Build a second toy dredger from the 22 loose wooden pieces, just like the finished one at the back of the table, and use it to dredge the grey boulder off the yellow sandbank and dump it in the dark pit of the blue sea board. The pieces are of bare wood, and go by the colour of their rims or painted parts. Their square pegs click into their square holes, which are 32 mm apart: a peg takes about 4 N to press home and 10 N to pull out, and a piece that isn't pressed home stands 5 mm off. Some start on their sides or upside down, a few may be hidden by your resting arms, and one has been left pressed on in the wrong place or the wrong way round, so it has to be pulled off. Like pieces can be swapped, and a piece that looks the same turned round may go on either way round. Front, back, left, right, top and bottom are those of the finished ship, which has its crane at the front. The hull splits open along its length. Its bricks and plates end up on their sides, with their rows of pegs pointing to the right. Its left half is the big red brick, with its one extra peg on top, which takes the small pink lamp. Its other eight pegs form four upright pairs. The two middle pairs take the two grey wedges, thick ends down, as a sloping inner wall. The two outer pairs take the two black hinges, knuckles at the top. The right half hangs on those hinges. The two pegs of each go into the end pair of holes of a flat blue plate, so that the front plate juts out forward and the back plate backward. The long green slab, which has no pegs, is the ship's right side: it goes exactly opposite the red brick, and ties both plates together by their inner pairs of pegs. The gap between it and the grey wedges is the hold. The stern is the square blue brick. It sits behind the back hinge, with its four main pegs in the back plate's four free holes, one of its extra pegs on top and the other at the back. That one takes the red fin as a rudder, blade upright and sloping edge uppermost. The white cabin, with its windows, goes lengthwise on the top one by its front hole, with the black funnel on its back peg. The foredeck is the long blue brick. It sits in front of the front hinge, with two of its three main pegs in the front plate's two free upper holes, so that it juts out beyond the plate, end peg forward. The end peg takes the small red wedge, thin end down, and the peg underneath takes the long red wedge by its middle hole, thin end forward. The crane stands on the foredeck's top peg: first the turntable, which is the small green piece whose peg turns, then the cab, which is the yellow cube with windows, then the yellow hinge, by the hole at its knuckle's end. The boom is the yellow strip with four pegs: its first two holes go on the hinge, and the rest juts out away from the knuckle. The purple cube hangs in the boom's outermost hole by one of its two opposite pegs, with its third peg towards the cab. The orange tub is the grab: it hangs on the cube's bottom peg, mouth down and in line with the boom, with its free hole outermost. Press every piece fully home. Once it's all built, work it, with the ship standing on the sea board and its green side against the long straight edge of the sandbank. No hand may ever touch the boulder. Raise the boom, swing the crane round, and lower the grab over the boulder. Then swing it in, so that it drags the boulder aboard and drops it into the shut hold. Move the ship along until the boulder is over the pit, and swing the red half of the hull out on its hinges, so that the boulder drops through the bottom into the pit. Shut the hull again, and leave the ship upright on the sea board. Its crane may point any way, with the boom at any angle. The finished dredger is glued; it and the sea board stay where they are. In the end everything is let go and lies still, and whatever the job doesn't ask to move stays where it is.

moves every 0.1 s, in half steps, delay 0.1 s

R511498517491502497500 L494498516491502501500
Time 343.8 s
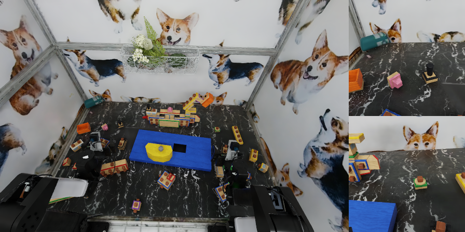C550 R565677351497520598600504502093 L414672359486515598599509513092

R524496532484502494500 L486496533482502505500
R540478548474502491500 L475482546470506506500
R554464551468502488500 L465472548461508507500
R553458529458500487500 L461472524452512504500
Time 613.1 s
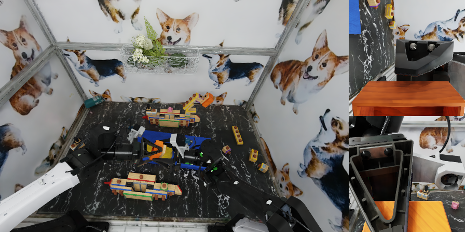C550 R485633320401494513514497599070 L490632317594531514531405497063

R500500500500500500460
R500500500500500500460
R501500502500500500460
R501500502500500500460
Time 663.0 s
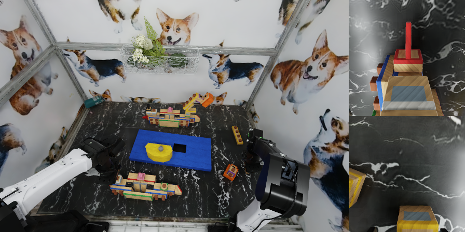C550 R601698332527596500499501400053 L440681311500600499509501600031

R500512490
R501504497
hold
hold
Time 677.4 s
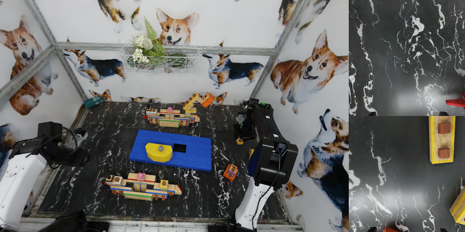C550 R591678360500600506600501491053 L405665327507593536598500483053

R632522464490550500500
R596514467493538500500
R566508472493528500500
R534500482496516501500
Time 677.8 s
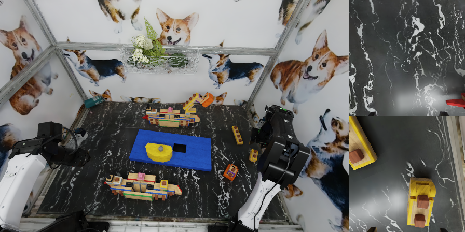C550 R612682355501600502594500466053 L405665327507593536598500483053

R516494492497508499500
R506494494
R504494495
R504494495
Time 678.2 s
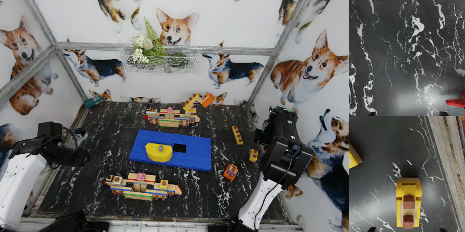C550 R615683354501600501592500462053 L405665327507593536598500483053

R504494495
R504494495
R502496496
hold
hold
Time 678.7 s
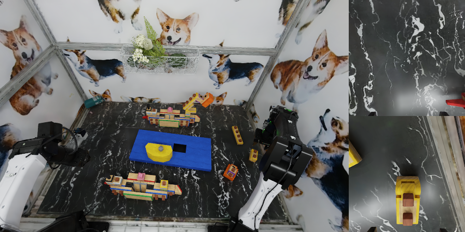C550 R615682354501600501592499462053 L405665327507593536598500483053

hold
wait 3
R501522502
R503542501
R502564499
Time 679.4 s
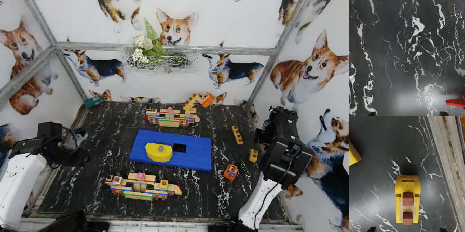C550 R615683353501600500592499462053 L405665327507593536598500483053

R502572499
R504556502
R506548506
R506540506
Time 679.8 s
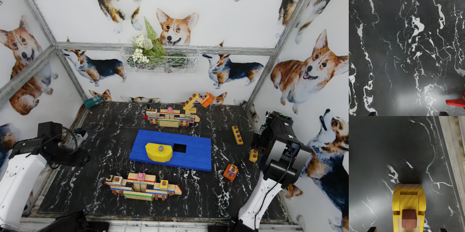C550 R614691353500600498592499462053 L405665327507593536598500483053

R504540502
R502540499
R502532499
R502528499
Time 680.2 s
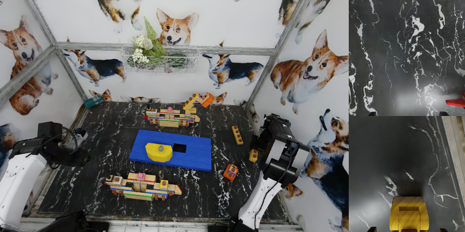C550 R615696353501600499592499462053 L405665327507593536598500483053

R501528497
R499530496
R498532494
R499528496
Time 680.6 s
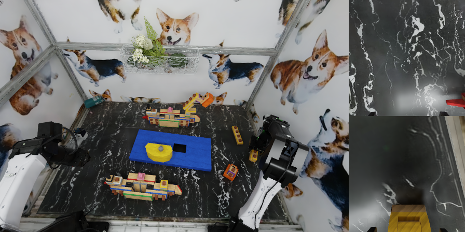C550 R615698354501600500592499462053 L405665327507593536598500483053

R499520496
R499516496
R498512494
R498512494
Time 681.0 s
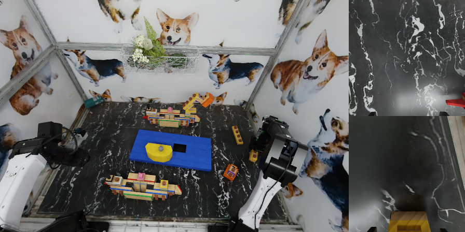C550 R615700354501600500592499462053 L405665327507593536598500483053

R497512492
R498510494
R498506497
hold
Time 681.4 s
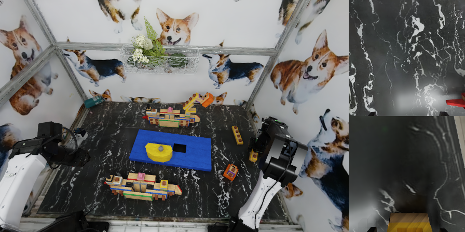C550 R615701353501600500592499462053 L405665327507593536598500483053

hold
hold
hold
R500500500498500501460
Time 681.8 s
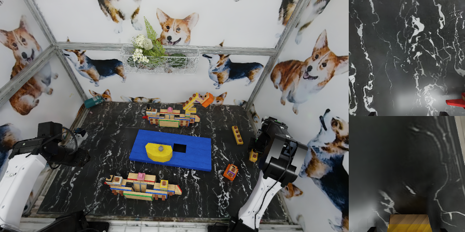C550 R615702353501600500592499462053 L405665327507593536598500483053

R500500500498500501460
R500500500500500500466
R501500502500500500469
R501500502500500500469
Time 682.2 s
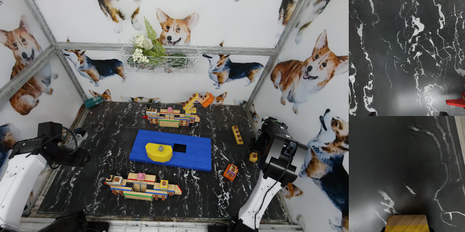C550 R615702353501600500592499461032 L405665327507593536598500483053

R501500502500500500469
R498466504
R493432504
R456412517503498501490
R418404529503494501490
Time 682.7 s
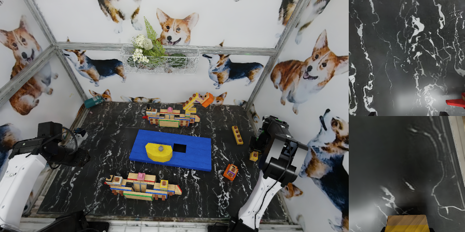C550 R615698354501600499592499461032 L405665327507593536598500483053

R373406530503492501490
R349400534506490498490
R340398528509492499490
R342402520511496498490
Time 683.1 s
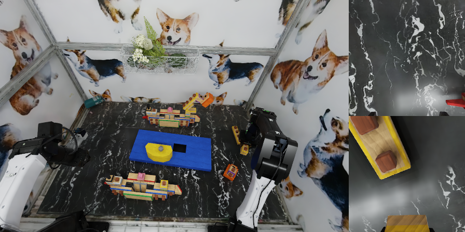C550 R597690359501600497594499467032 L405665327507593536598500483053

R339408505510498500490
R334414494510498500490
R331416479508498502490
R331420467509498503490
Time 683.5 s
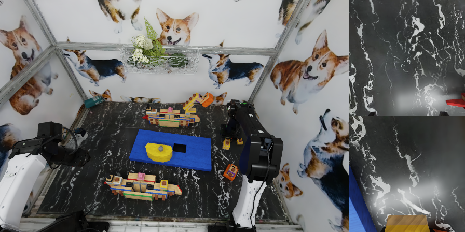C550 R570681361501600499596499474032 L405665327507593536598500483053

R335424452507498503490
R339428440508498504490
R345434424505498504490
R350440413505498504490
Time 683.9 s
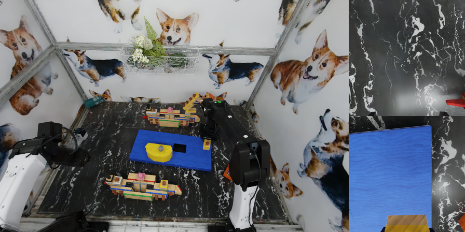C550 R542674355501600501598499480032 L405665327507593536598500483053

R357448396502500503490
R367456385499500503490
R379462371499500503490
R389464367499500503490
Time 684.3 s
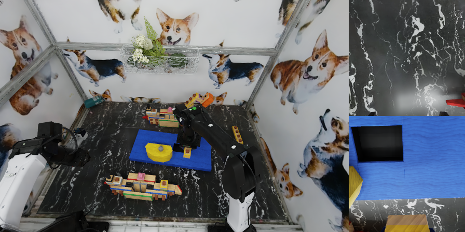C550 R516670340500600501599500487032 L405665327507593536598500483053

R404466362501500502490
R415468364501500502490
R435472368500500500490
R449476375500500500490
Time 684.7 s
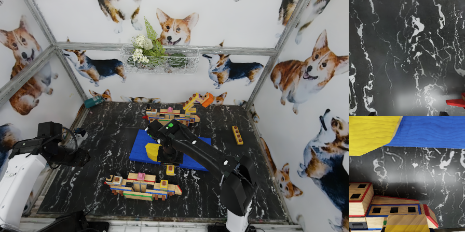C550 R498668319501600500600499493032 L405665327507593536598500483053

R473486407
R491494436
R502492467502506503490
R504486488504506507490
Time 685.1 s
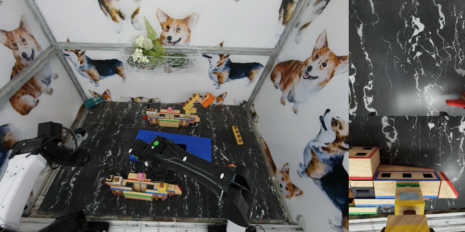C550 R492669305504600498600496495032 L405665327507593536598500483053

R503480493506502508490
R503478493504500507490
R504476492504500507490
R503476493504500507490
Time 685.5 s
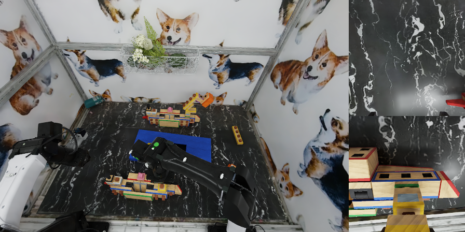C550 R492670304503600498600496493032 L405665327507593536598500483053

R504480495503500505490
R504488495
R502500496
R502504496
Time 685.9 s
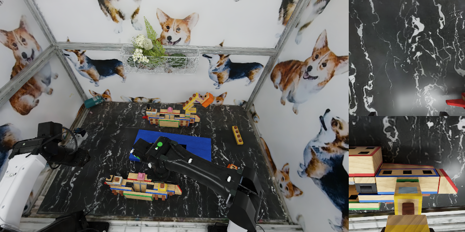C550 R492667304500600500600500492032 L405665327507593536598500483053

R502504496
R502502499
hold
hold
hold
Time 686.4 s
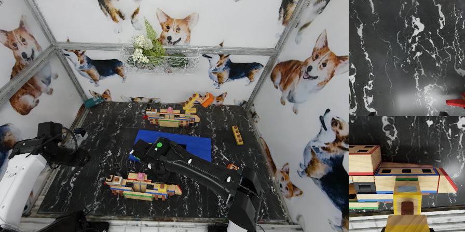C550 R492667303501600500600499493032 L405665327507593536598500483053

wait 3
R500506500
R502512499
R502518499
R500522500
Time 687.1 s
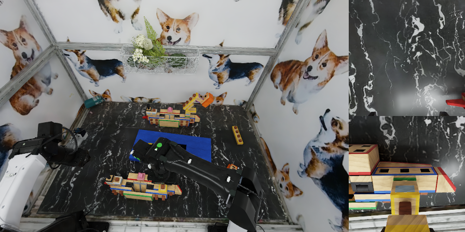C550 R493668303502600499600498493032 L405665327507593536598500483053

R494516502
R492512503
R491508504
R492506503
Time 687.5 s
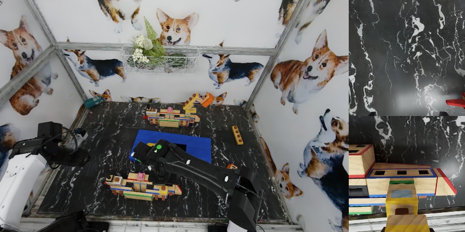C550 R493670303503600499600497493032 L405665327507593536598500483053

R495504503
R497504502
R497504502
R497500502
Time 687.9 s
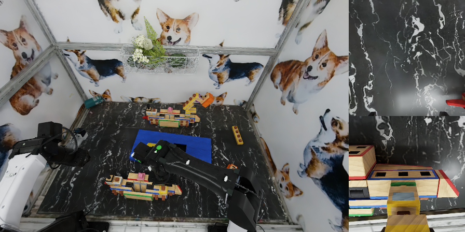C550 R493671303502600499600498493032 L405665327507593536598500483053

R497498502
hold
R497498502
R496500501
R497500502
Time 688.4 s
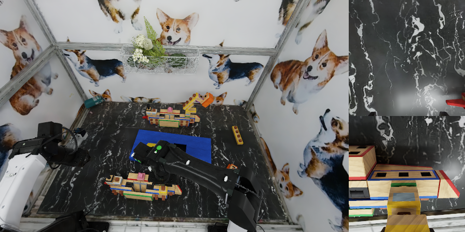C550 R493671303501600499600499493032 L405665327507593536598500483053

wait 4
R505500497
R507500496
R505500497
R505500497
R505500497
R505500497
R505500497
R505500497
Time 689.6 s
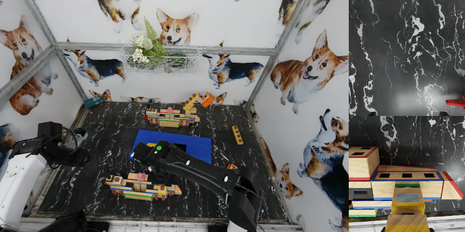C550 R492671303501600500600499493032 L405665327507593536598500483053

R503498498
hold
hold
hold
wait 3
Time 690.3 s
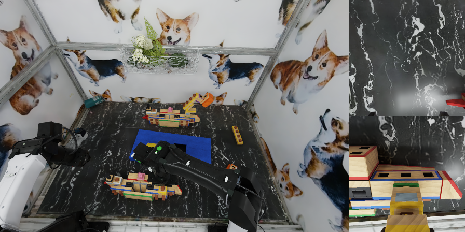C550 R492671303501600500600499493032 L405665327507593536598500483053

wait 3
R498512501498498497490
R498524501497498492490
R498524501496498493490
R501528502496498493490
R504534499497498495490
R506540498496498493490
R508546497493498490490
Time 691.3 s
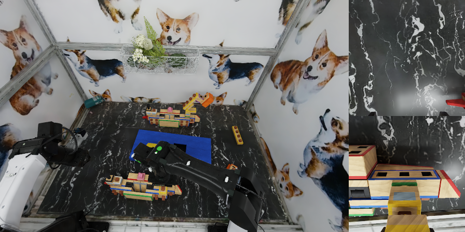C550 R493671303501600500600499493032 L405665327507593536598500483053

R509550496491498487490
R513556494490498485490
R514562493489498483490
R514564493489498481490
R514564493489498481490
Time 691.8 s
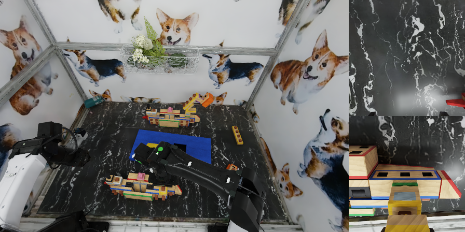C550 R493671303500600500600500493032 L405665327507593536598500483053

R514564493489498481490
R514564493489498481490
R514564493489498481490
R514564493489498481490
R514564493489498481490
R514564493489498481490
R514564493488498482490
R506526498493500490490
R497486502499500498490
R497488502
R497490502
R495502503
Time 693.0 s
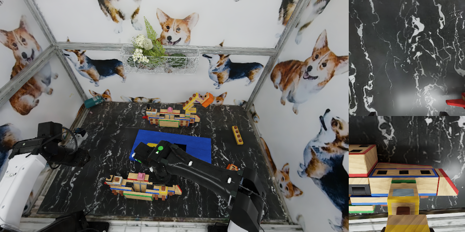C550 R493670303500600500600500493032 L405665327507593536598500483053

R495508503
R493508504
R493508504
R493508504
R493508504
R493508504
R493508504
R493506504
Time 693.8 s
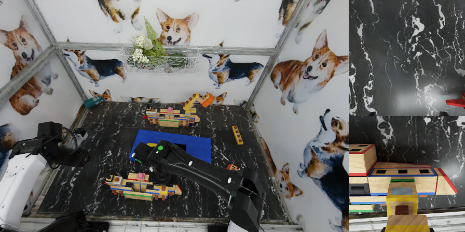C550 R493670302501600500600499493032 L405665327507593536598500483053

R493504504
R495500503
R495498503
hold
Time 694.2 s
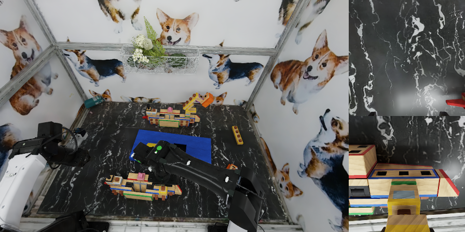C550 R493671303502600499600498493032 L405665327507593536598500483053

hold
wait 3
R502504499
R503508498
R503508498
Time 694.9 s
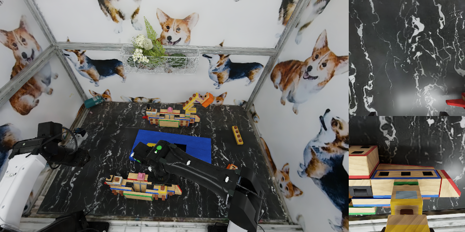C550 R492670303501600500600499493032 L405665327507593536598500483053

R505508497
R507508496
R508508494
R507506496
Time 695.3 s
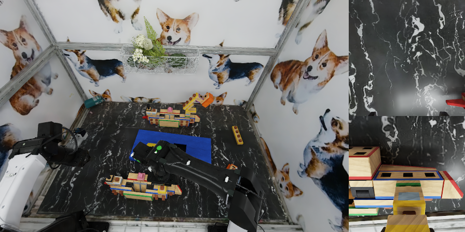C550 R492671303500600500600500493032 L405665327507593536598500483053

R505502497
hold
R503498498
R503498498
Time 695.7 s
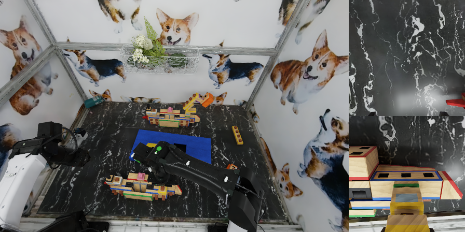C550 R492672303501600500600499493032 L405665327507593536598500483053

R503498498
R503498498
R503498498
R503496498
R503496498
R503496498
R503496498
R503496498
R503496498
R503496498
R503498498
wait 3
R495502503
R492502506
